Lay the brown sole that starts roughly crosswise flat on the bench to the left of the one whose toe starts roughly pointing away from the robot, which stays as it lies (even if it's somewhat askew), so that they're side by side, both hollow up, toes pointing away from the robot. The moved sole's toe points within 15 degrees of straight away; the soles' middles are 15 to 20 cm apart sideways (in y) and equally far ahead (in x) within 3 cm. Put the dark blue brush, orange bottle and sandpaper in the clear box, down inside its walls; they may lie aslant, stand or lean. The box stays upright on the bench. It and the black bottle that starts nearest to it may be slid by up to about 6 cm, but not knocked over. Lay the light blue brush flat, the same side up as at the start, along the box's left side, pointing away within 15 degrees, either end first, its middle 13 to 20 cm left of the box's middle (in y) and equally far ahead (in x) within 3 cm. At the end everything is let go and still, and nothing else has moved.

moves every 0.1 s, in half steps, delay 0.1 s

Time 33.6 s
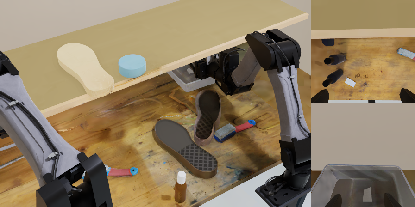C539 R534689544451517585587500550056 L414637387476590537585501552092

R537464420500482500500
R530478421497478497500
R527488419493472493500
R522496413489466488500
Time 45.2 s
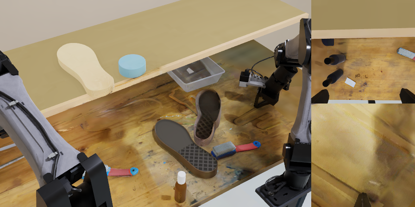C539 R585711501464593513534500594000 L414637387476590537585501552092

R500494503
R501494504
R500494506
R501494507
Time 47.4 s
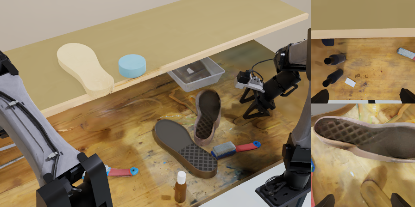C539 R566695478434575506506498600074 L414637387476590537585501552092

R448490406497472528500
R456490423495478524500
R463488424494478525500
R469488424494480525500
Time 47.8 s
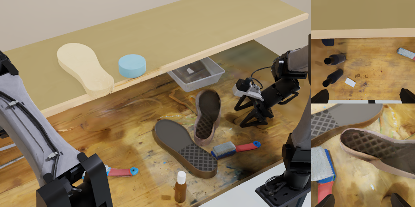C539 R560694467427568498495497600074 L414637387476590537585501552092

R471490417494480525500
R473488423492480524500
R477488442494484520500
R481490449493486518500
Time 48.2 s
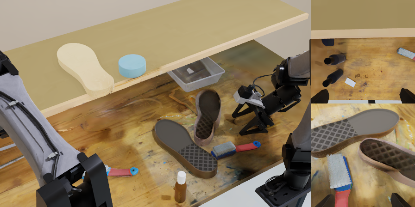C539 R557693458422562492487496599074 L414637387476590537585501552092

R485492450490488515500
R488492453491490514500
R490492457490492513500
R491492459490492513500
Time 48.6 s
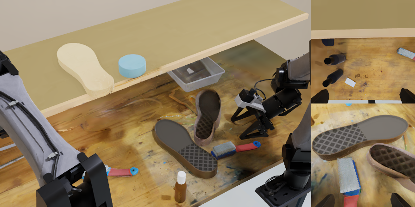C539 R557693453420559488483496598074 L414637387476590537585501552092

R491492462490492513500
R492492460488494511500
R492492463488494511500
R494492470490496510500
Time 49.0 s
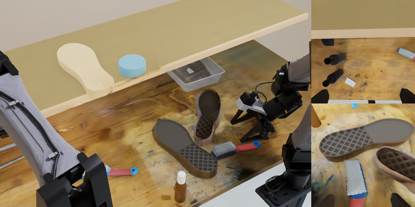C539 R556693450420558485480496598074 L414637387476590537585501552092

R493492476490498510500
R493492479489498508500
R495492480489500508500
R495492483489500508500
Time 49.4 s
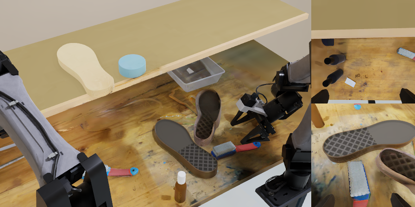C539 R556693449419557485478496598074 L414637387476590537585501552092

R495492483489500508500
R496494484489500505500
R496498487490500504500
R497500491493500501500
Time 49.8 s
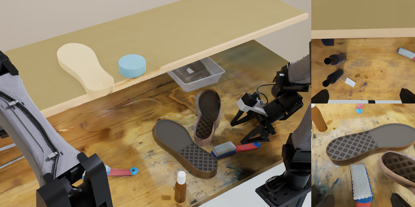C539 R555692448418554483478498598074 L414637387476590537585501552092

R499502496
hold
hold
hold
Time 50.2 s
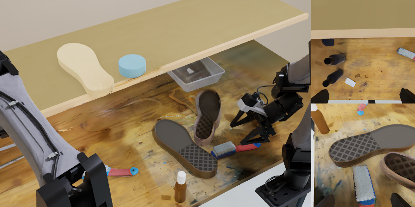C539 R555692447418554482479500598074 L414637387476590537585501552092

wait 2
R490526507503500500500
R481552512506502500500
R473570512508500500500
R469574516511502500500
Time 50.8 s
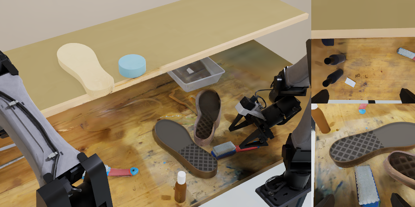C539 R553698444418553479477504597074 L414637387476590537585501552092

R473564523514502500500
R475554526513504502500
R481542529514504503500
R485534528514504503500
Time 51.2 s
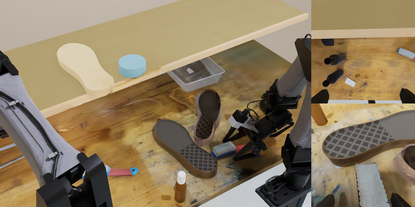C539 R551707443418553478477505597074 L414637387476590537585501552092

R490528524513502502500
R491522520510502502500
R493514518510502502500
R495510515508502500500
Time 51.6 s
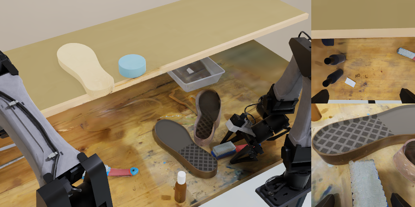C539 R549710444418553479477503597074 L414637387476590537585501552092

R497510514509500497494
R498510513509500497494
R500510511507500499489
R500508511506500497489
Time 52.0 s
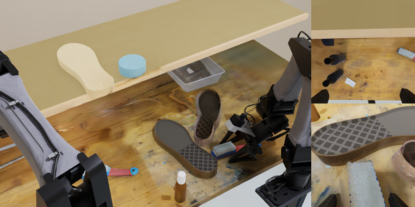C539 R549710445417552480478501597065 L414637387476590537585501552092

R500508508506500497489
R501508507504500496489
R503508506504500496489
R503508506506500494489
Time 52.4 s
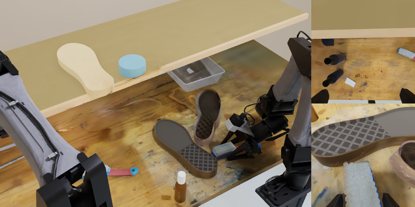C539 R548710445416551481478502598048 L414637387476590537585501552092

R504508504507498496489
R504508504507498496489
R504506504507498496489
R504506504506498494494
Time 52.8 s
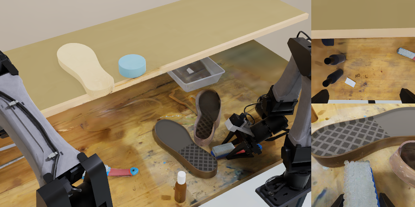C539 R548710445416551481479502598044 L414637387476590537585501552092

R504508504506498494494
R506490500503498494494
R504472496500498494504
R506448500502498496500
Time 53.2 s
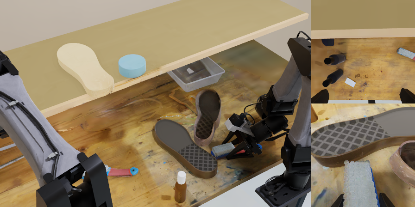C539 R549710445417553481478500598044 L414637387476590537585501552092

R501426501501500499500
R497432500
R495450491490500507500
R496470484484500507500
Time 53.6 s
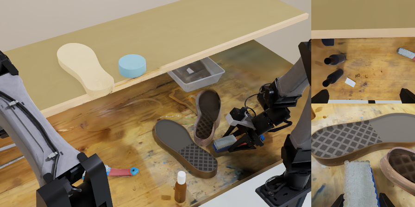C539 R549704448419557485477494597044 L414637387476590537585501552092

R496476484484500507500
R495476489487502507500
R495476491490502507500
R494478494491502508500
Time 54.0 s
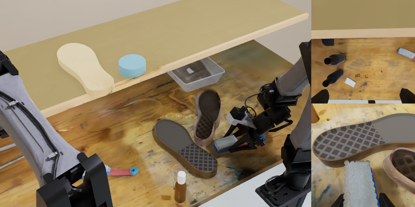C539 R550704446420557483477498597044 L414637387476590537585501552092

R493480496494502508500
R494482497496502507500
R494488497497500506500
R497492500
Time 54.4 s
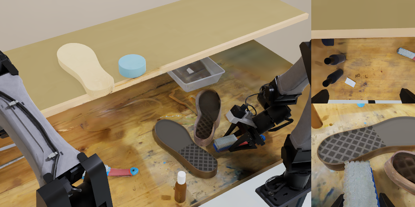C539 R549702445418555481478500597044 L414637387476590537585501552092

R499496501
hold
hold
hold
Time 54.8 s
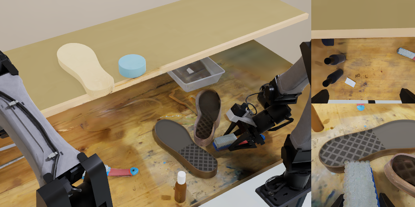C539 R549701445418553481478501598044 L414637387476590537585501552092

R492492530501510504500
R486482558500518511500
R482478570498522513500
R480476586500526514500
R483480592498530513500
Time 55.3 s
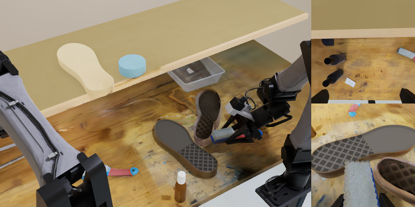C539 R547698451415550486483500599044 L414637387476590537585501552092

R484478602500532514500
R488484580500526511500
R490484587501526513500
R490482593503526514500
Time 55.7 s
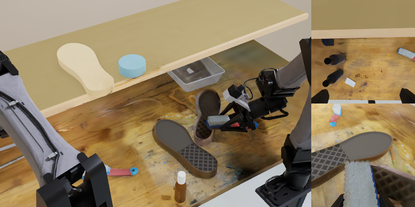C539 R544694463410544497497501600043 L414637387476590537585501552092

R488480609504528516500
R488476617507528516500
R490476620508528517500
R492476613510526516500
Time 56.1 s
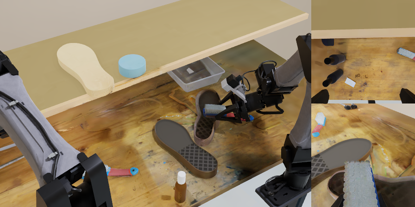C539 R543693474408540505507504600043 L414637387476590537585501552092

R493478614511526517500
R495478619512524519500
R496478617515522519500
R499478620515522519500
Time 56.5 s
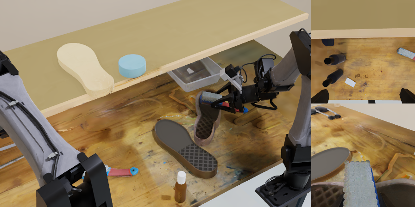C539 R541692490407532516519506598043 L414637387476590537585501552092

R502478620518522519500
R503480622518520519500
R506482622518524516500
R506482619518526513500
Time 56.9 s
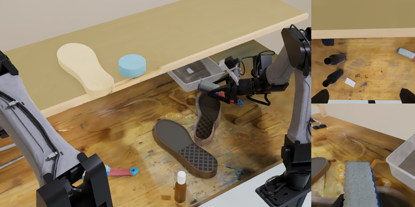C539 R541692505406525524526507596043 L414637387476590537585501552092

R509482619520528512500
R511484598518526507500
R511484601518528507500
R508484606517532509500
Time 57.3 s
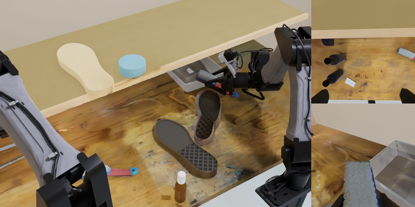C539 R540691515407520530531507595043 L414637387476590537585501552092

R508486603515530507500
R503484605515534507500
R501478608514538506500
R499478595514534506500
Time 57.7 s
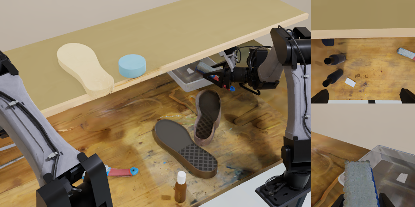C539 R541690529410516540541507591043 L414637387476590537585501552092

R492478590511534503500
R490480590508536503500
R484480590510534502500
R483484583508528503500
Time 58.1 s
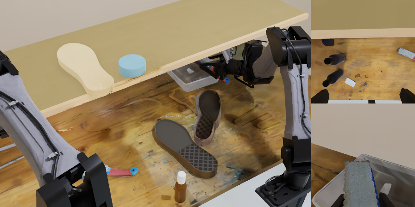C539 R537686540414514548549505587043 L414637387476590537585501552092

R486494572506524503500
R490502565504520502500
R489506555504516502500
R486506549506512503500
